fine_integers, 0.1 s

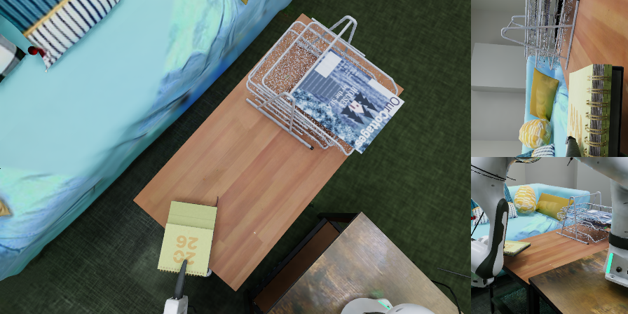R 456 265 102, 60 -78 -15, -10 12 -99, 29. Camera 456 31 1168, 12 -10 -99, -70 -71 -1
45630,26457,10225,-6881,20009,-17176,2854

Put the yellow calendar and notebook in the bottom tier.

45770,26293,10323,-6784,20142,-17129,0
